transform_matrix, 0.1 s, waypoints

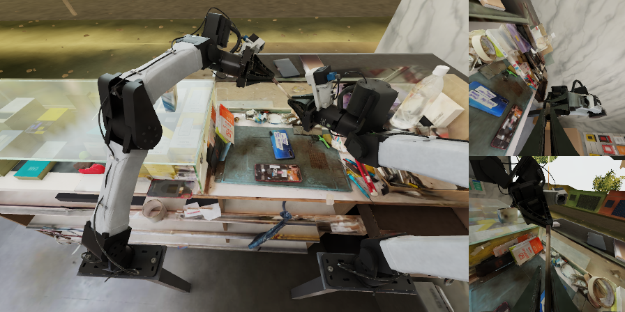R 371 -139 243, 74 67 -10, 67 -72 16, 14. L 437 -73 281, -13 -96 -23, -44 -15 88, 9. Camera -90 -1 549, 64 5 -77, 5 -100 -2
right matrix: -0.034 0.674 0.738 0.371 0.183 -0.721 0.668 -0.139 0.983 0.158 -0.099 0.243; gripper: 0.014
left matrix: 0.887 -0.444 -0.125 0.437 -0.213 -0.155 -0.965 -0.073 0.409 0.883 -0.232 0.281; gripper: 0.009

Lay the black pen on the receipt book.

right matrix: -0.002 0.663 0.748 0.374 0.176 -0.736 0.653 -0.142 0.984 0.133 -0.115 0.231; gripper: 0.000
left matrix: 0.885 -0.449 -0.124 0.437 -0.215 -0.157 -0.964 -0.073 0.414 0.880 -0.235 0.281; gripper: 0.003
